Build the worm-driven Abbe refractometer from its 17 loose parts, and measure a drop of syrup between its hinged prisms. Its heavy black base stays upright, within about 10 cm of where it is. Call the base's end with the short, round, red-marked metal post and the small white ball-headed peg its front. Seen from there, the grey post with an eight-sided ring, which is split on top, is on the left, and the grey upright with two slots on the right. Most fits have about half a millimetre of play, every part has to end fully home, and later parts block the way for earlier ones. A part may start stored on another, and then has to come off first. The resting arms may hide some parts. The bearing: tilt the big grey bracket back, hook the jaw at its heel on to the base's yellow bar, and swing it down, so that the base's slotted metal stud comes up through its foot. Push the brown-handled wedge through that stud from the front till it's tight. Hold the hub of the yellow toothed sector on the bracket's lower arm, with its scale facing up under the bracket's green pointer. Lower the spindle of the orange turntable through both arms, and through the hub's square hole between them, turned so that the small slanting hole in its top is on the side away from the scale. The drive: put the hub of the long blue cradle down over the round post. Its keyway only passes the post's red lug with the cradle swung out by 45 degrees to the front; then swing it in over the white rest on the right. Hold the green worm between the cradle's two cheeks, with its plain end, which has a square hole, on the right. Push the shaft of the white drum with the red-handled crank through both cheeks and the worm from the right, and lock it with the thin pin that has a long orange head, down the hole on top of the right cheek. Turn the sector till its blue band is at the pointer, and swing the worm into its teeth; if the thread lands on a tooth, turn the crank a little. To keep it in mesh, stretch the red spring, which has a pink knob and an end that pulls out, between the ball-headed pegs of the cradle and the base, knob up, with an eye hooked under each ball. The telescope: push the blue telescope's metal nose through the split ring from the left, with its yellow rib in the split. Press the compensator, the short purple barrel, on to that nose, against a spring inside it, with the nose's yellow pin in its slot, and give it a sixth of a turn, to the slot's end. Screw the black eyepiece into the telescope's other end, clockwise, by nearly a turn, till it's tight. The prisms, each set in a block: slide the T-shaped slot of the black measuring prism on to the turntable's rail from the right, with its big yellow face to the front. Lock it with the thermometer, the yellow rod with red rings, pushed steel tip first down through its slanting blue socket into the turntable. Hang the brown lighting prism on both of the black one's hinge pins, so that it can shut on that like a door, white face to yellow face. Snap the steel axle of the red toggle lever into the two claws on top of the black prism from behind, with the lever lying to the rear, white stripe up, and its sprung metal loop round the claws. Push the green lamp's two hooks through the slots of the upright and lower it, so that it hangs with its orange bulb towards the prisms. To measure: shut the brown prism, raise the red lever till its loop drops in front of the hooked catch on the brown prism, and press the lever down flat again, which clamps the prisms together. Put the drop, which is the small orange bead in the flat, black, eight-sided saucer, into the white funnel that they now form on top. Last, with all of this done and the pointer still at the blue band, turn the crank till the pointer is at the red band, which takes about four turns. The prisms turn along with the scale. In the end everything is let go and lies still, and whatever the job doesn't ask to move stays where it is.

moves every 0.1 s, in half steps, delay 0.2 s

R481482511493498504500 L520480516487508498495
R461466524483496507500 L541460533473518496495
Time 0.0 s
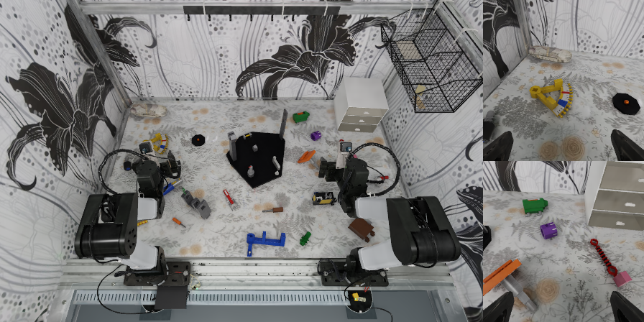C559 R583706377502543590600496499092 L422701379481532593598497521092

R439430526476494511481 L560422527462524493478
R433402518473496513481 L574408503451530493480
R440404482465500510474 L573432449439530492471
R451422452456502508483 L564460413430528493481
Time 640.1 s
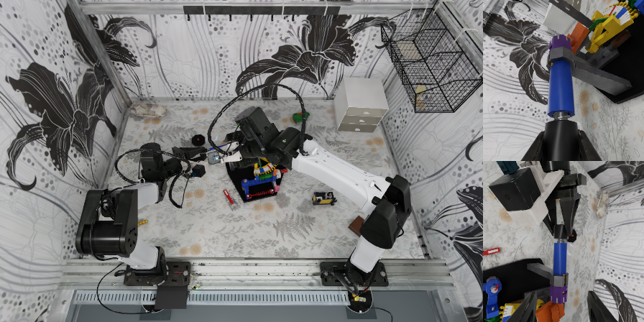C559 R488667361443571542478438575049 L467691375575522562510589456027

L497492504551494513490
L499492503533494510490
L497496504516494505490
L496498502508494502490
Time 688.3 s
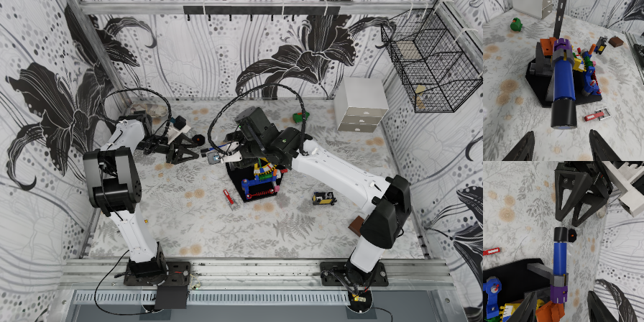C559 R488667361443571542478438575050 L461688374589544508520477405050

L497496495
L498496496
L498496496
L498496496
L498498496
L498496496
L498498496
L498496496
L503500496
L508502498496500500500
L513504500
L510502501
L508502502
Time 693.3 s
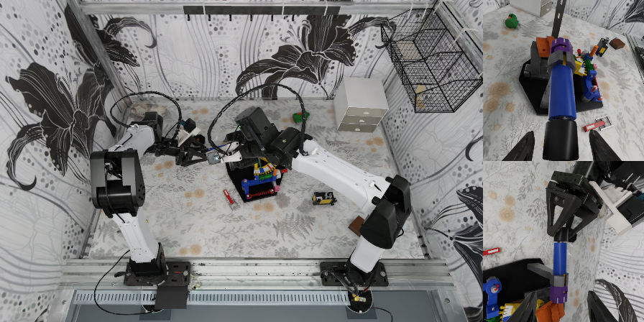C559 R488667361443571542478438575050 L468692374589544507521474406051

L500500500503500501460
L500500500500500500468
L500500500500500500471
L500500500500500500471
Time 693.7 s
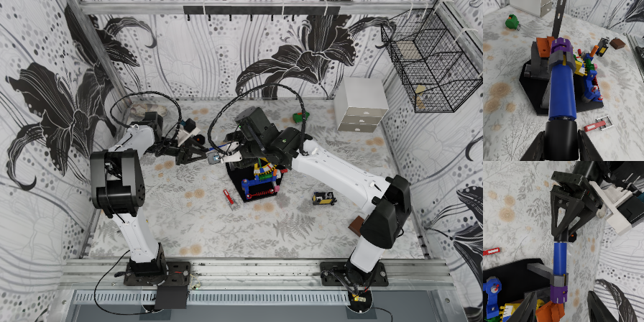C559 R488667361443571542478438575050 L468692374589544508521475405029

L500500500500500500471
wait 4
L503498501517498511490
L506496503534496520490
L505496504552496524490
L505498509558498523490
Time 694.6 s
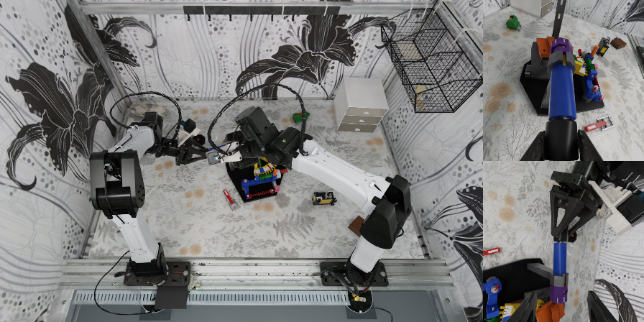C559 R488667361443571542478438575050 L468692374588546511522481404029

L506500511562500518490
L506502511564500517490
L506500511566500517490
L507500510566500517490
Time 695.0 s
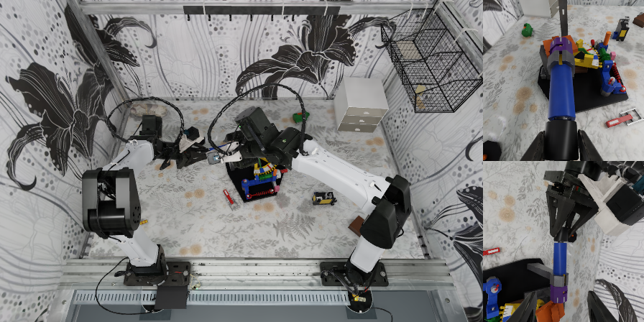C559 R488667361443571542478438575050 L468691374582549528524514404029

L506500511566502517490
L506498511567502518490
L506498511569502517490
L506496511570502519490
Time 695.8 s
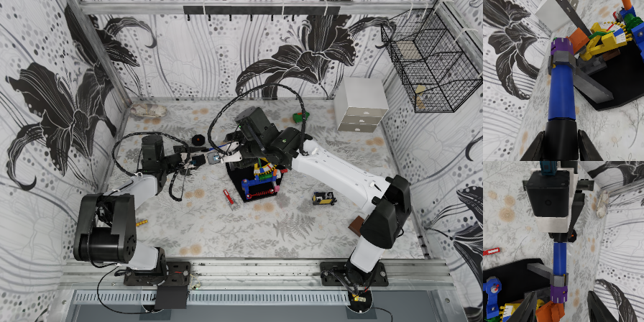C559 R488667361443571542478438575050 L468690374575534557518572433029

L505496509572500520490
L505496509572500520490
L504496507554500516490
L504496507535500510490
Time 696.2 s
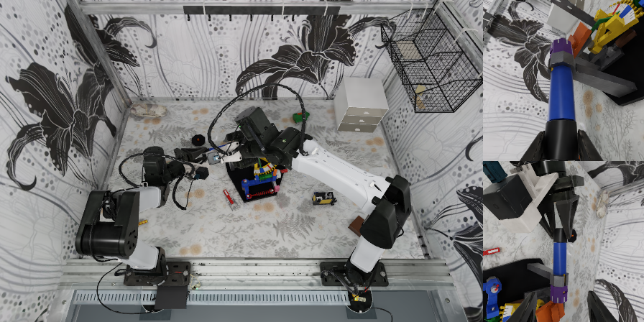C559 R488667361443571542478438575050 L468690375573519566511591461029

L505496504520500507490
L503498505512498505490
L503500505508498502490
L503500505508498502490
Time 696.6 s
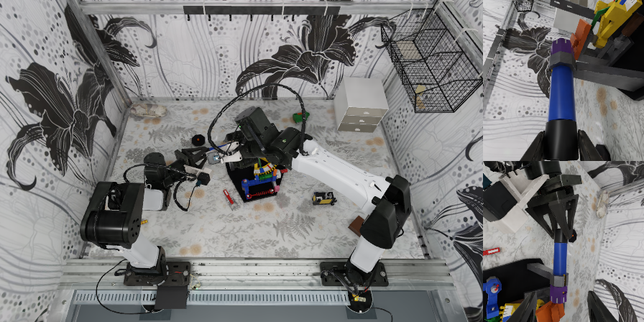C559 R488667361443571542478438575050 L469690375573514567507596472029

L503500505508498502490
L503500505505498502490
L503500505505498502490
L503500505505498502490
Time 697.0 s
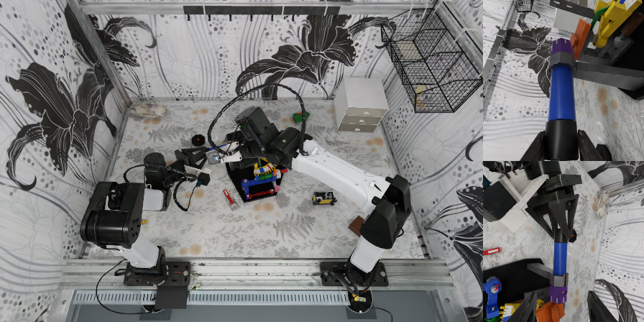C559 R488667361443571542478438575050 L469690375573514567507596473029

L505500504505498502490
L503500505505498502490
L503500505505498502490
L503500505505498502490
L503500505505498502490
L501500502503498501490
L498500501500500500490
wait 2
L500500500500500500518
L500500500500500500518
L500500500500500500516
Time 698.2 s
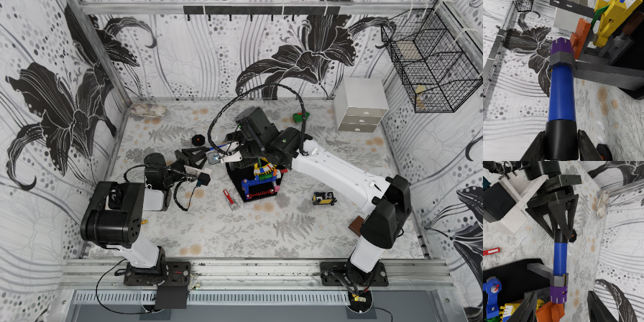C559 R488667361443571542478438575050 L469690375572514568507596473029

L496500502
L495500503
L495500503
L495500503
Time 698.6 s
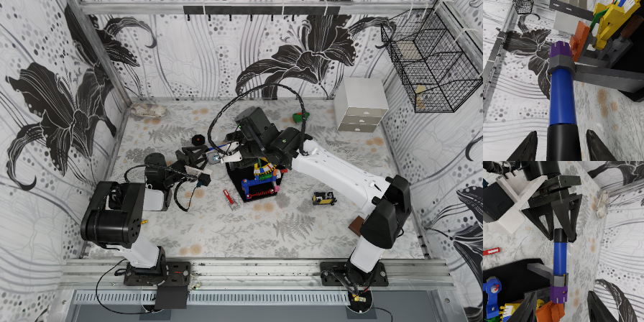C559 R488667361443571542478438575050 L469690374573514567506596473045

L495500503
L485498494
L480496488
L477496483
L479494482
L484498484
L484500484
L487500484
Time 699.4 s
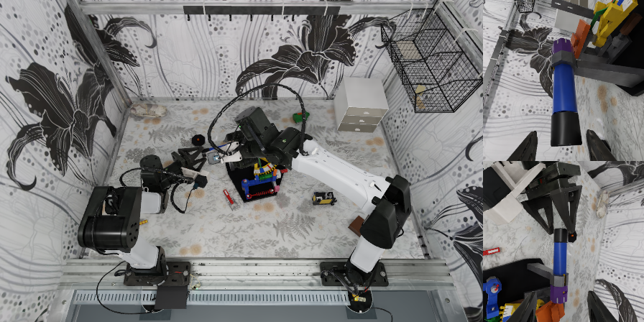C559 R488667361443571542478438575050 L466689372573513568507596474045

L484500484
L489500488
L493502490
L496504493
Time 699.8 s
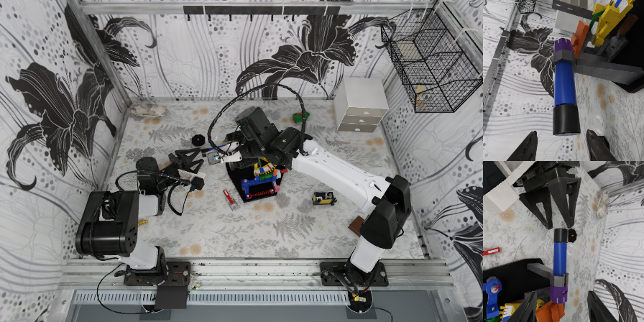C559 R488667361443571542478438575050 L464688371573513568507596474045

L497504495
L496502497
L496502497
L496502497
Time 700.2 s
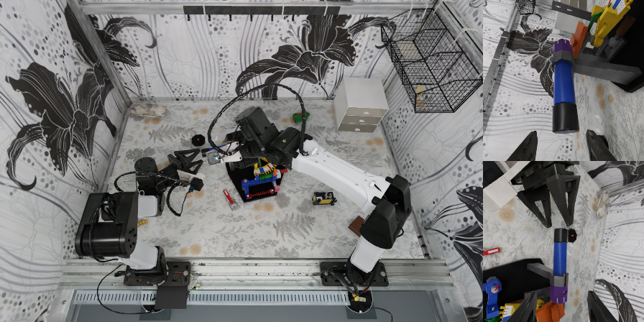C559 R488667361443571542478438575050 L464689370573513567507596474045

L496502497
L496502497
L496502497
L496502497
L496502497
L496502497
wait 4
L482490496490500499500
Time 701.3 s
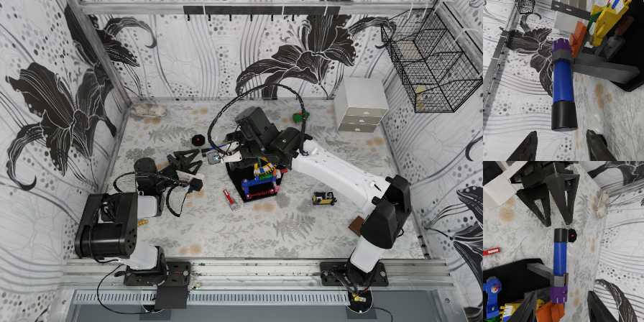C559 R488667361443571542478438575050 L463689370573514567507596473045

L462480493481502499500
L462480509460504494500
L474488528441508489500
L491512530422510483500
L497532520412508480500
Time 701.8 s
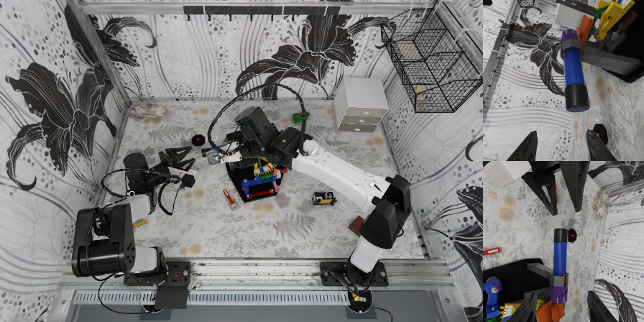C559 R488667361443571542478438575050 L457682372573519566508593464045

L500546504406506478500
L503544496403506477500
L505534488405506476505
L509526484407506475505
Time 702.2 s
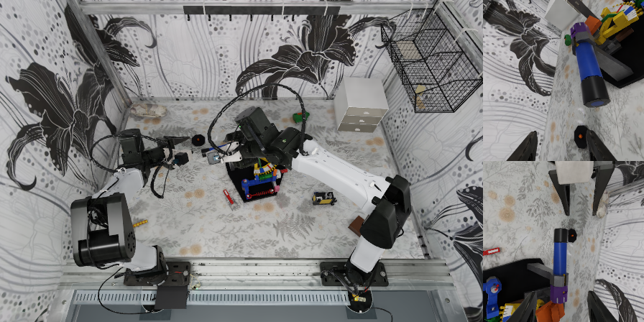C559 R488667361443571542478438575050 L455684378576536554514572432045

L512520473409504475505
L515514469408504473500
L518508465408504473500
L519502464408504473500
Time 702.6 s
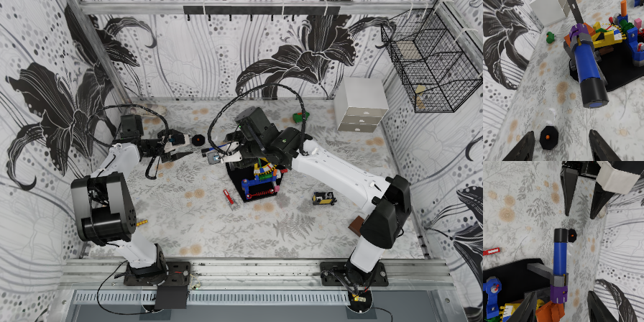C559 R488667361443571542478438575050 L455686380581547536518538409051

L522500461410502472500
L522498461410500474500
L524498464416500475500
L526498468420500475500
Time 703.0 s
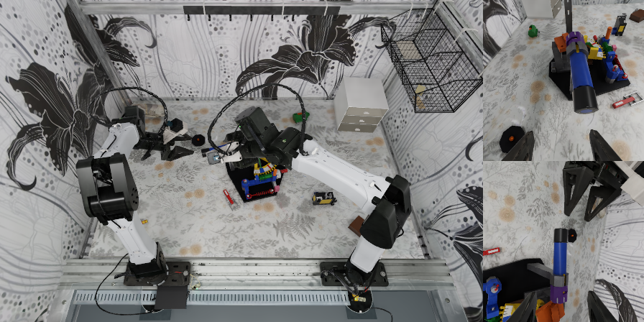C559 R488667361443571542478438575050 L456687378585550517520499402051

L528504471438500479500
L530506475454498482500
L526502481470498487500
L521498489478500489500
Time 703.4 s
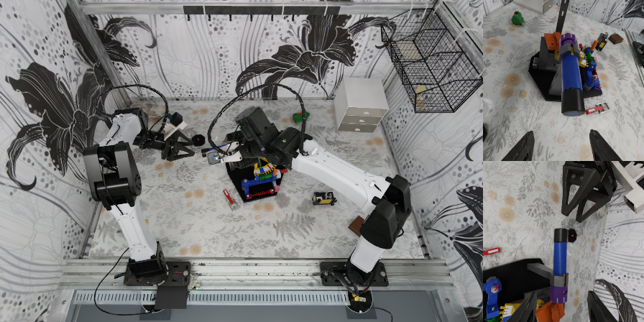C559 R488667361443571542478438575050 L458688376589546504519471406051

L518500490482500492500
L514500492483500493500
L513502495485500492500
L513502495485500492500
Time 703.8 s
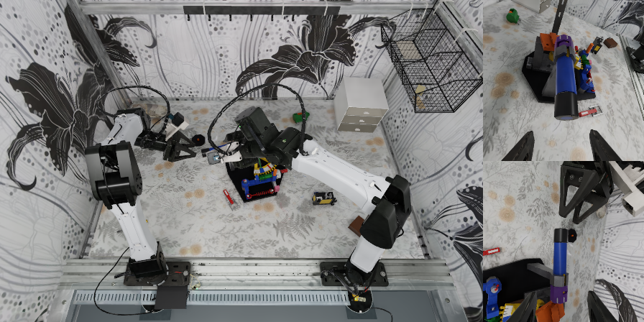C559 R488667361443571542478438575050 L459688375589545503519468407051

L513502495487500493500
L513500495487500493500
L513500495487500493500
L513500495487500493500
L513500495487500493500
L513500495487500493500
L510502497490500494500
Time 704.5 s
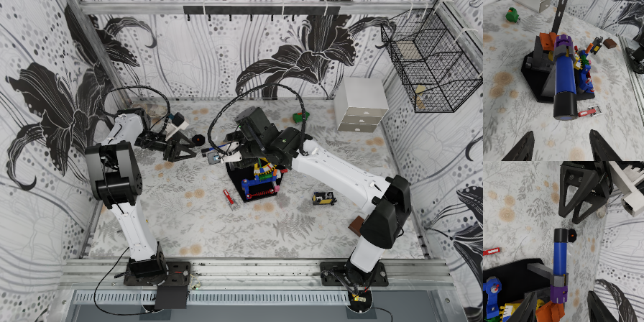C559 R488667361443571542478438575050 L459688374589545502519466408051

L506500499493500495500
hold
L501496502
L502496504
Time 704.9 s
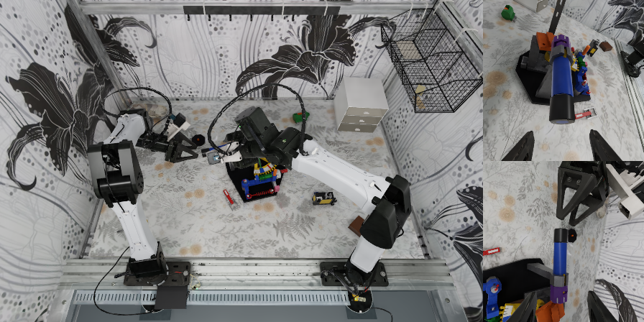C559 R488667361443571542478438575050 L461689374590543500518461410051

L499496503
L499498503
hold
hold
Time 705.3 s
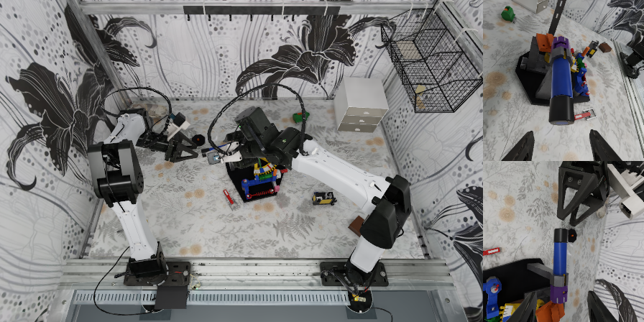C559 R488667361443571542478438575050 L461688374591543500518461410051

hold
L505502502
L510504501504500500500
L514508501
L512508500
L507504501
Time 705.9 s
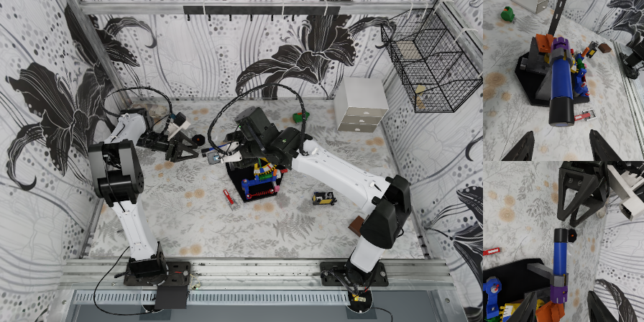C559 R488667361443571542478438575050 L462689374591542499518461410051

L503500501505498502500
hold
hold
L501494497
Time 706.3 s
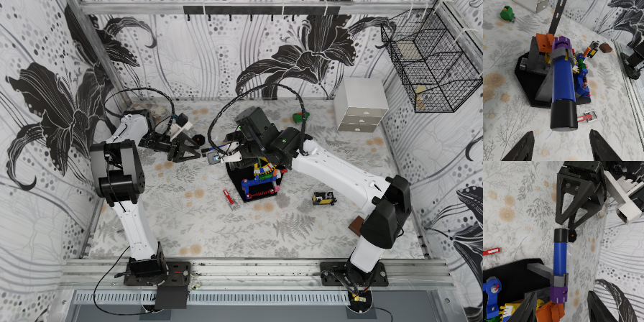C559 R488667361443571542478438575050 L462690374591542500518460410051

L501492497
L501492497
L501490497
L501490497
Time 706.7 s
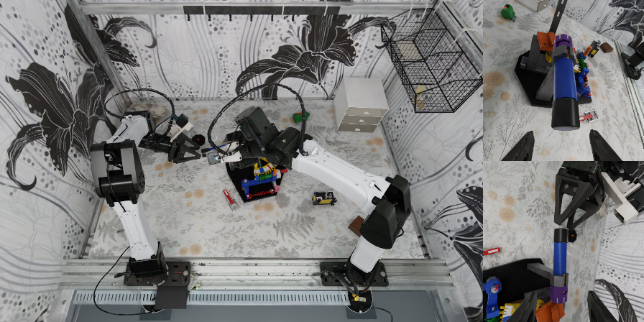C559 R488667361443571542478438575050 L462690374591542500518460410051

L503490496
L503490496
L501490497
L501490497
L500490496
L510494497
L517496498
L521498497507500501500
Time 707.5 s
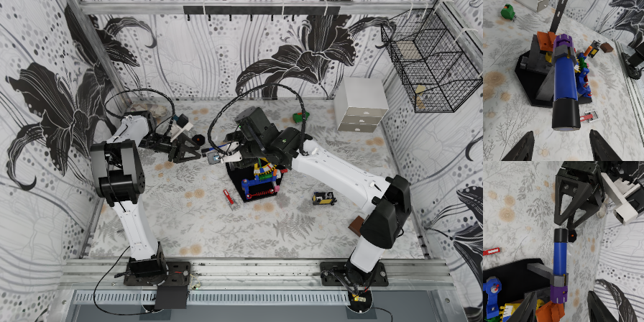C559 R488667361443571542478438575050 L463691374591542500519460410051

L521496500507500501500
L517496502507498501500
L514494504507498501500
L513494502507498501500
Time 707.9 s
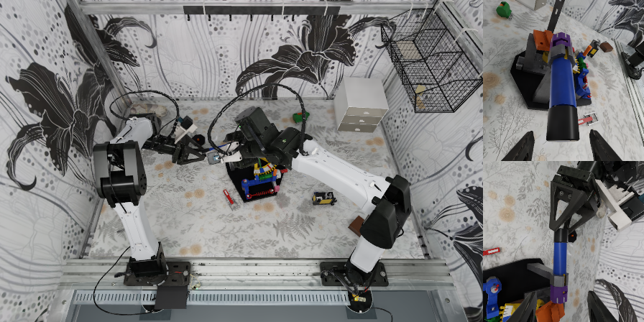C559 R488667361443571542478438575050 L466692374590543499518460410051

L514494504507498501500
L511492503506498499500
L506490503506498499500
L501488502507498501500
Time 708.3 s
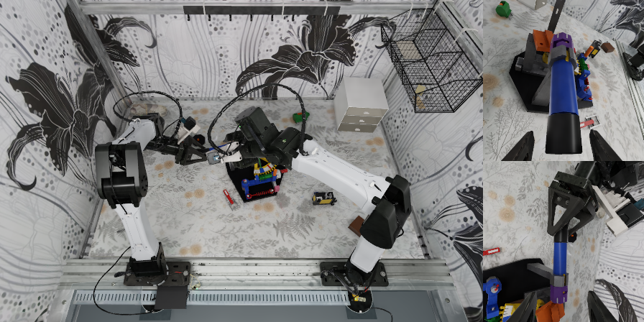C559 R488667361443571542478438575050 L468693374590543499518460410051

L500488500507500501500
L500488500507500501500
L500488500507500501500
L500490500507500501500
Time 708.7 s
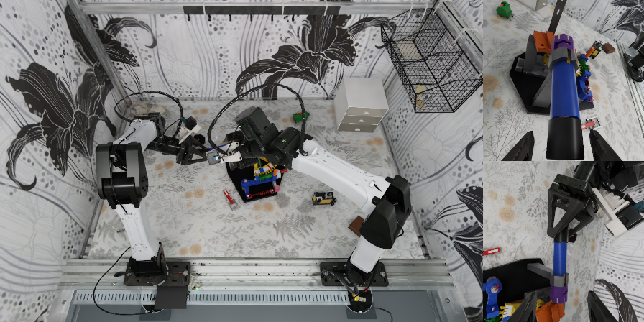C559 R488667361443571542478438575050 L469693374590543500519461410051

L500488500507500501500
L500488500507500501500
L500488500507500501500
L500488500507500501500
L500488500507500501500
L500490500
L500494500
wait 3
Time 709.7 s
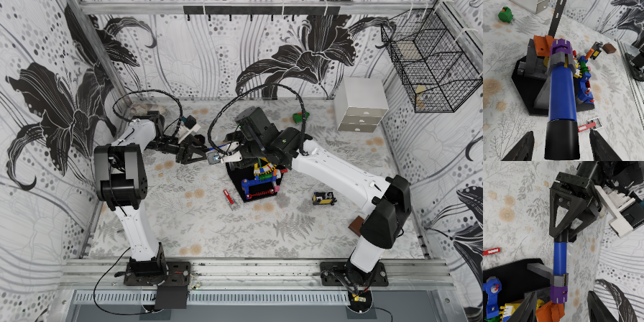C559 R488667361443571542478438575050 L469692374590543501519463409051

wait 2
L500502500500500500460
L500502500500500500460
L500502500500500500467
L500502500500500500473
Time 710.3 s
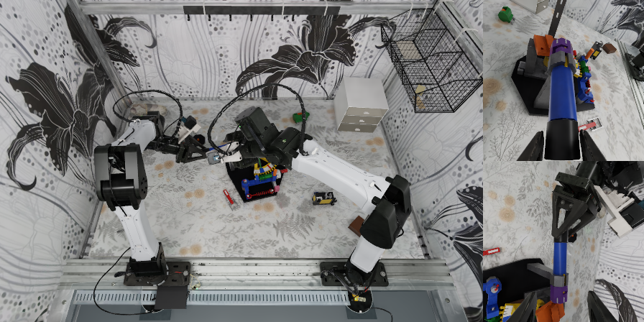C559 R488667361443571542478438575050 L469692374590543501519463409027

L500502500500500500473
L500500500500500500473
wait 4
L503498501512498509490
L505496502525496516490
L505496504538496520490
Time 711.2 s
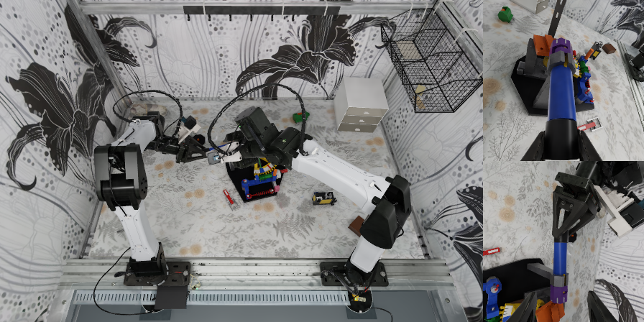C559 R488667361443571542478438575050 L469692374590543502519463409027

L504498507545498519490
L502500508545500516490
L503500510549502514490
L502500508552502515490
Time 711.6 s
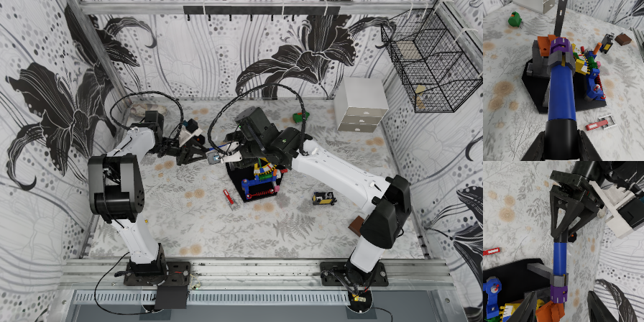C559 R488667361443571542478438575050 L469691374586549513524483404027

L502498508557504517490
L504498511546504514490
L502498517536506512490
L502498520529506512490
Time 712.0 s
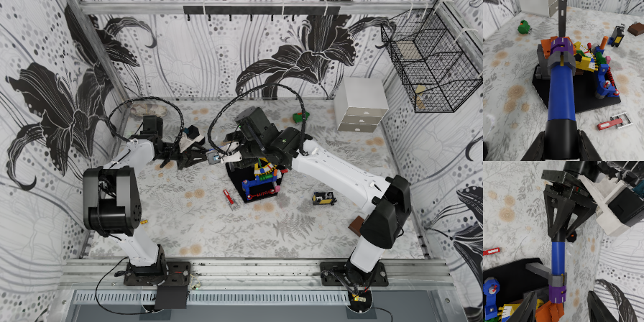C559 R488667361443571542478438575050 L469691372584549523527499404027

L502498520526508511490
L503498519526508511490
L503498519526508511490
L503498519526508511490
L502498520526508511490
L503498519526508511490
L503498519526508511490
L502498520526508511490
L502498520526508511490
L503498519526506511490
L503498519526508511490
L503498519526506511490
L500500509512504505490
L499500498500500500490
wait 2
L500500500500500500518
L500500500500500500518
L500500500500500500516
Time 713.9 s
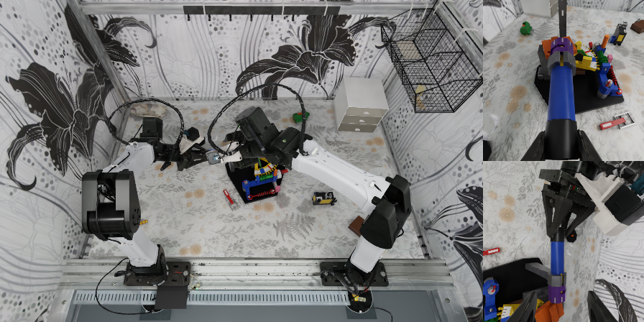C559 R488667361443571542478438575050 L469691372584549523527500404028

hold
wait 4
L487494498
L481490494
L476486493
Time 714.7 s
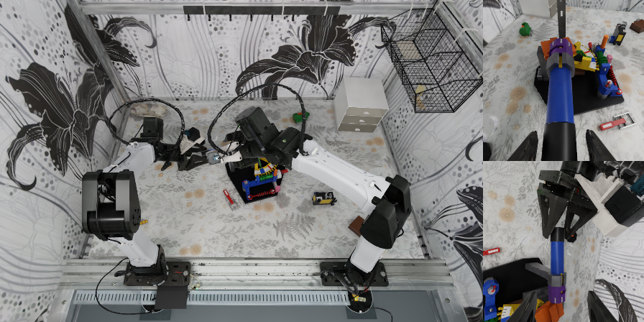C559 R488667361443571542478438575050 L469691372584549523526501403044

L482486496
L486482499
L487478500
L484474500
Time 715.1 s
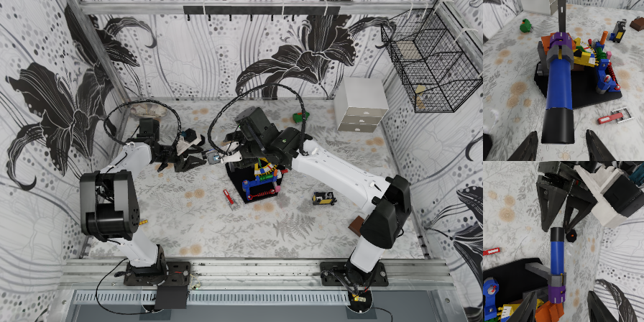C559 R488667361443571542478438575050 L466692371583550523527500404044

L482474501
L484474500
L488478500
L494482501
